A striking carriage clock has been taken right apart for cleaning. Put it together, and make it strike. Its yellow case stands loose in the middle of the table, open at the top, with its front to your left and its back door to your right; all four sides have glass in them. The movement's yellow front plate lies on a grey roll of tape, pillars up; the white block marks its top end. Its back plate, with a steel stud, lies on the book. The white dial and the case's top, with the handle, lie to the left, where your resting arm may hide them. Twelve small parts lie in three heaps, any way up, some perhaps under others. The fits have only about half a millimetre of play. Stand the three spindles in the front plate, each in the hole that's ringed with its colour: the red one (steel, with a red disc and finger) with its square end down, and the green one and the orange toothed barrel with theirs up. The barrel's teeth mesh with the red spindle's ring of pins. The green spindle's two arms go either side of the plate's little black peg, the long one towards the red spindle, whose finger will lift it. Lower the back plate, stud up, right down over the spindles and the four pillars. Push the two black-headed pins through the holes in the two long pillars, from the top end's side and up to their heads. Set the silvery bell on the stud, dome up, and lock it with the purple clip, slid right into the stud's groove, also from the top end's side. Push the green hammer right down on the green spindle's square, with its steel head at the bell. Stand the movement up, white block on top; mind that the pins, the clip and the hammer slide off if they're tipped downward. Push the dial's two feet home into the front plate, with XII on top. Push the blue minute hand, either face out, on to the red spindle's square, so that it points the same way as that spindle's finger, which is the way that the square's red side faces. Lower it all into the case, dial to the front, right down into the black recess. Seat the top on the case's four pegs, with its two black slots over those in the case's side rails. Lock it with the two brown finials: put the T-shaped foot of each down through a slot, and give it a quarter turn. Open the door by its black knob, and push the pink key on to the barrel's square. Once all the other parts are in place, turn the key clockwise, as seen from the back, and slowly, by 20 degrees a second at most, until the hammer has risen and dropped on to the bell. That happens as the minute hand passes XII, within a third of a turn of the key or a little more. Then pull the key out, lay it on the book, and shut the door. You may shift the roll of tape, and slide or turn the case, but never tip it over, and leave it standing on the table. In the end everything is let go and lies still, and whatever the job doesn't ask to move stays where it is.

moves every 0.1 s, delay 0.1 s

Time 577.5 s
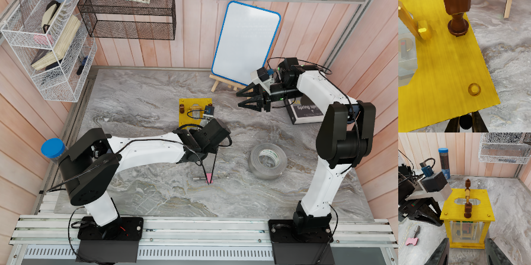C557 R537651380403525496495497600037 L513680363516569570598499479013

hold
hold
hold
L500500498500502500490
L502500498500504500490
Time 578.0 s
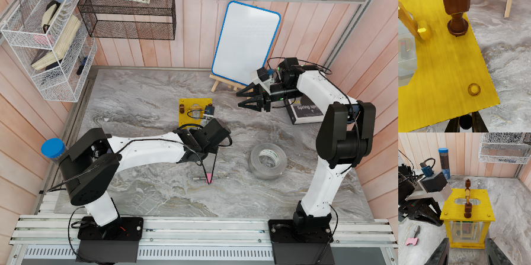C557 R537651380403525496495497600037 L513680363516570570598499478013

L502500494500509500490
L502500490500514500490
L501500485501519500490
L500500483500521500490
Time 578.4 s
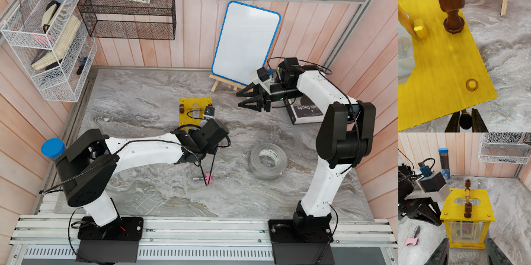C557 R537651380403525496495497600037 L513680362520570569596500473013

L499500483500521500490
L497500484500519500490
L497500485500516500490
L496501486500514500490
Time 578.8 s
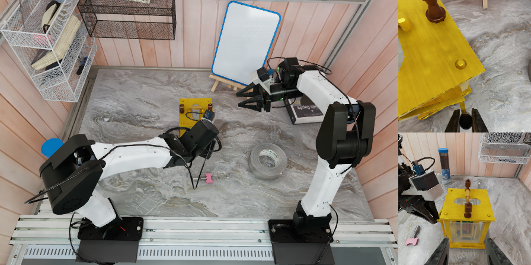C557 R537651380403525496495497600037 L512680359532570564590500456013

L495501487500512500490
L494501488500510500490
L493501490500507500490
L492501492500505500490
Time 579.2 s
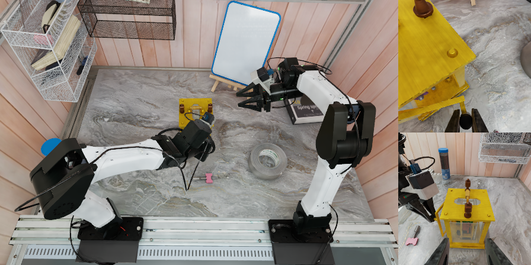C557 R537651380403525496495497600037 L511680356539570560584500446013

L492501493
L493501494
L493501495
L493501495
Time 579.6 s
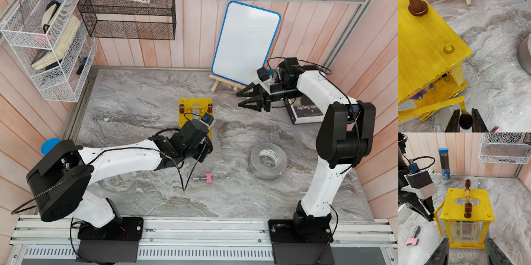C557 R537651380403525496495497600037 L511680356541569559582500443013

L493501495
L494501495
L494501496
L494501497
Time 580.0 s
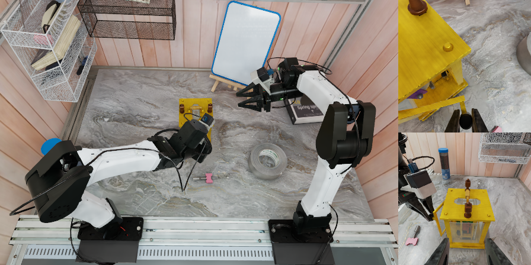C557 R537651380403525496495497600037 L510680355542569559581500442013

L494501497
L495500497
L495500498
L496500498
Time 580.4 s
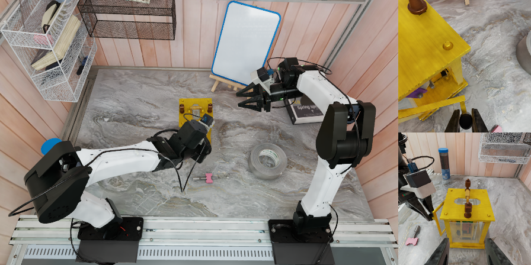C557 R537651380403525496495497600037 L510680355542569559581500441013

L496500499
L496500499
L497500499
L497500500
L497500500
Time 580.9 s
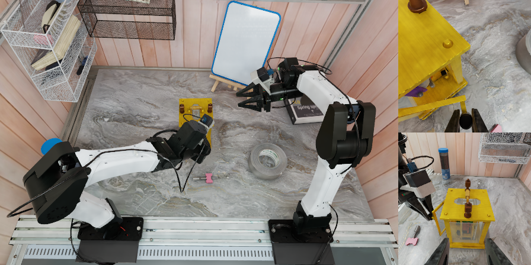C557 R537651380403525496495497600037 L510680355543569558581500441013

L497500500
L497500500
L497500501
L498500501
L498500501
L498500501
L499500502
L499500502
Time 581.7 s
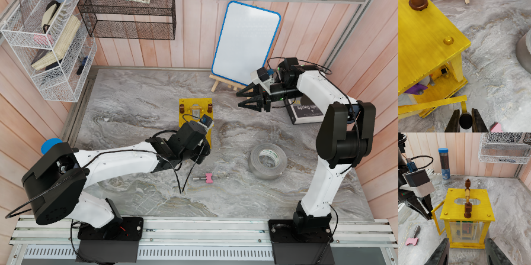C557 R537651380403525496495497600037 L509680354542569559581500442013

hold
hold
L501500498500504500490
L502500495500508500490
L499500490500516500490
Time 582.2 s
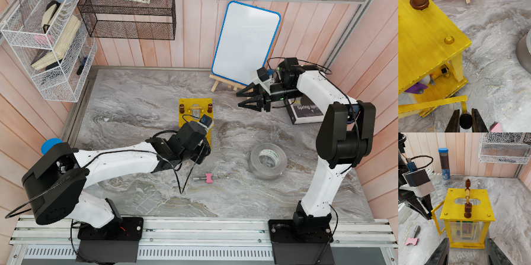C557 R537651380403525496495497600037 L509680354542569559582500442013

L496501484500524501490
L492501481500529501490
L490501480500532501490
L489501480501534501490
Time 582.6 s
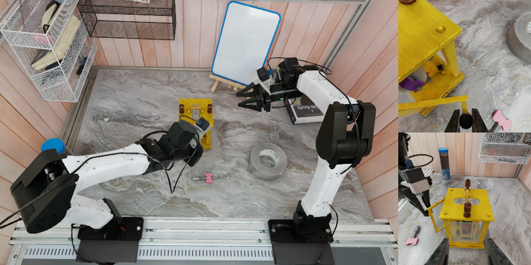C557 R537651380403525496495497600037 L506680351551569551571500429013

L488501481501535501490
L486501482501535500490
L485501483501535500490
L483502484501535500490
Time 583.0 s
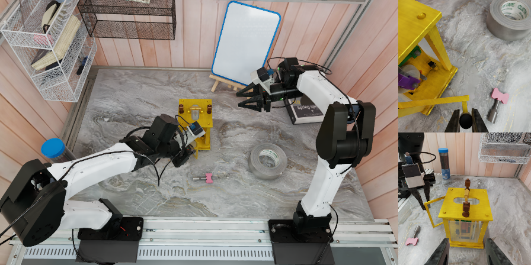C557 R537651380403525496495497600037 L501680347563570535549500413013

L482501486501534500490
L480501488501534500490
L480501490501534500490
L479501493501533500490
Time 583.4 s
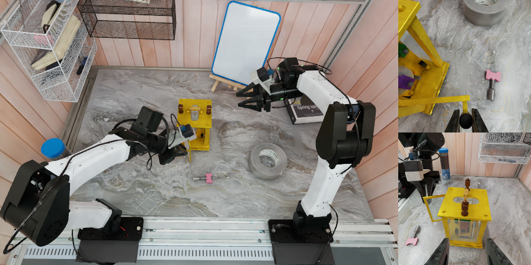C557 R537651380403525496495497600037 L493680345571570513519500402013

L478501495501532500490
L478501498501531500490
L477500501501530499490
L478500505501527499490
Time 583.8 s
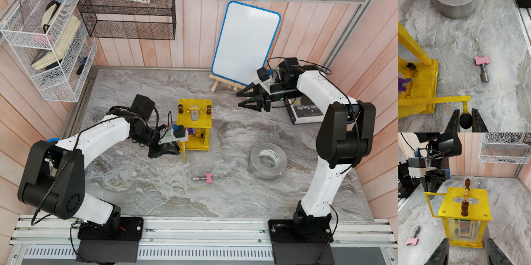C557 R537651380403525496495497600037 L488680345571570494493499400013

L479500509501525499490
L485500511502518499490
L489501513502512499490
L494502511502506498490
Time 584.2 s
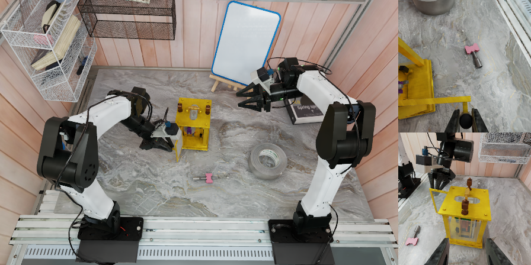C557 R537651380403525496495497600037 L483680348568571479472498404013

L496501510502503498490
L498502509
L498502509
L498502509
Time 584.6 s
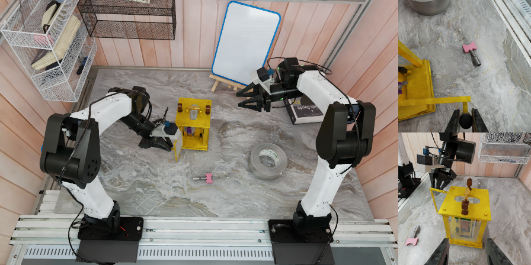C557 R537651380403525496495497600037 L482680348567571477469498405013

L498501509
L498502509
L499501509
L499501508
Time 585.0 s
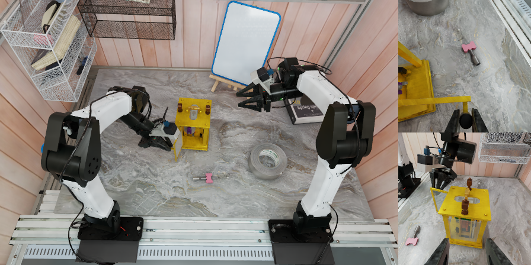C557 R537651380403525496495497600037 L482680348567570475467498406013

L500501508
L501501508
L501502507
L501501507
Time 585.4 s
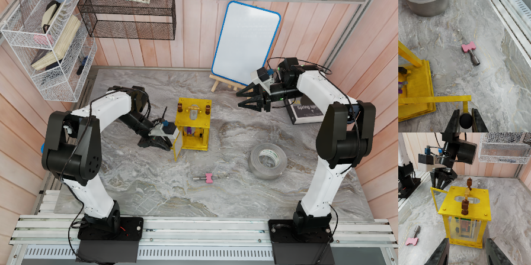C557 R537651380403525496495497600037 L481680348567570475467498406013

L501502507
L501502507
L501501507
L501501507
L501501507
L501501507
L501501505501499500490
L500500503
L500500503501500500514
L500500503
L501500503
L507495498503503497490
L510492497504505496490
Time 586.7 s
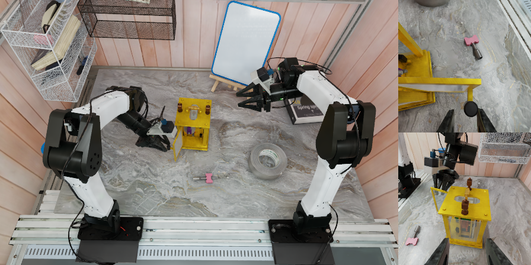C557 R537651380403525496495497600037 L479682350566571477471495404022

L509491497503504496493
L509492499505504496500
L508492500504503496500
L506492501504502496500
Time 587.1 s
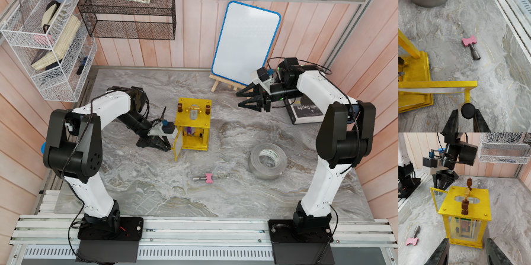C557 R537651380403525496495497600037 L479682349565571475469495405016

L504493502503501496512
L504493502502500497512
L502496501501500498508
L500500497
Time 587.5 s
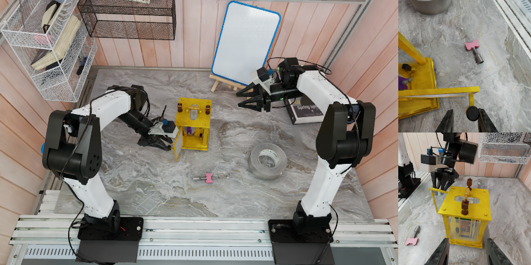C557 R537651380403525496495497600037 L481680350568570477468500405026

L499502497
L499502497
L499502497
L499501497
L499502498
L499501497
L499501498
L499501498
L499501498
L499502498
L499502498
L499502498
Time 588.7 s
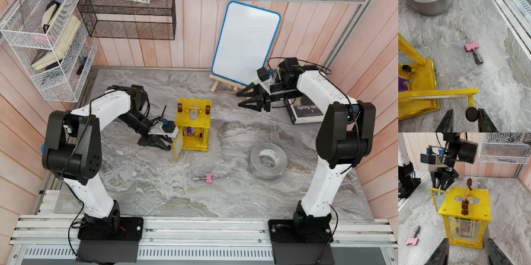C557 R537651380403525496495497600037 L481680350568570477468499405027

L499502499
L500502499
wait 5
L500501500500498500500
L500501500500497500500
L502500500501492500500
L504497502503489500500
L505494503504485499500
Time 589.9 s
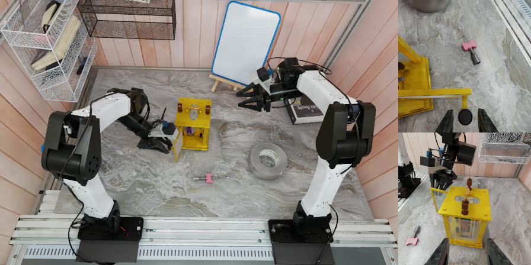C557 R537651380403525496495497600037 L481682347568570478473496404027

L506493507505482499500
L505494508504481499500
L505495508503481499500
L504495508502484499500
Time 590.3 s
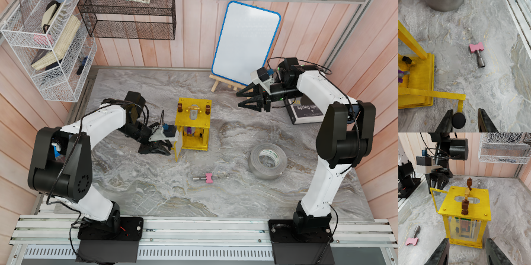C557 R537651380403525496495497600037 L482681347570570490486499401027

L503496508502487499500
L501497508501492500493
L501497508502495500493
L500498508502497501495
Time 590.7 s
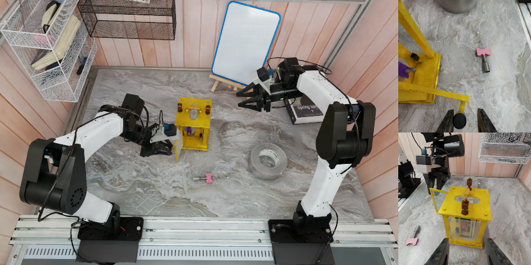C557 R537651380403525496495497600037 L482680347572569498498499400022

L500498506502498501500
L500498506503498501500
L500498505503499501500
L499498504503499501491
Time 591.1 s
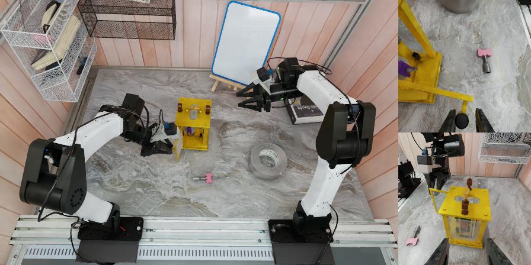C557 R537651380403525496495497600037 L483680347572569498499498400021

L499499504502500501491
L499499503502500501494
hold
hold
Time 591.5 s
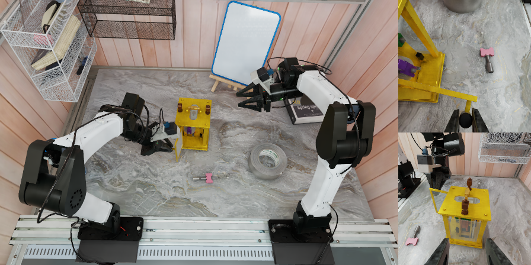C557 R537651380403525496495497600037 L483680348571570500500500400013

hold
L500499500500500500495
L500499500500500500495
hold
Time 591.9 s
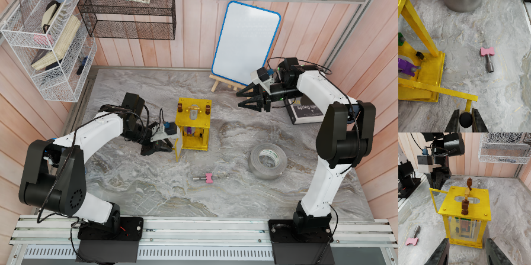C557 R537651380403525496495497600037 L482680348571570500500500400013

L500499501501500499504
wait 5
L498499498500503500500
L496500497500506500500
L494499497500512500500
L491499497500517500500
L489499498500521499500
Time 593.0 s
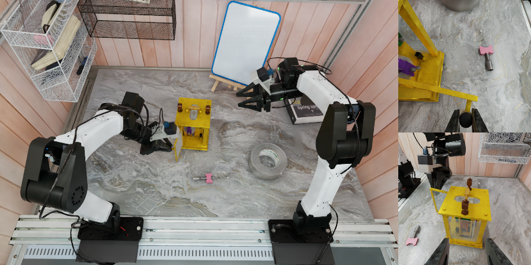C557 R537651380403525496495497600037 L482680349571571497495500400013

L488499499499523499500
L489499501499522499500
L491499502499520499500
L494499503500514499500
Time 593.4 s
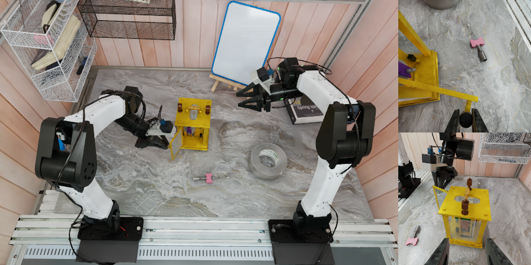C557 R537651380403525496495497600037 L478680351568571483476500403013

L496499504500509499500
L498499503499505499500
L499499502499504498500
L500499502499503498500
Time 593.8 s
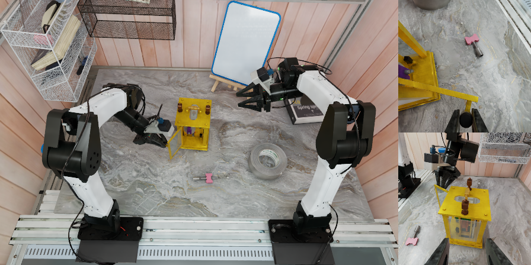C557 R537651380403525496495497600037 L477680352566571477467500406013

hold
hold
L501499500
L502499499500501499500
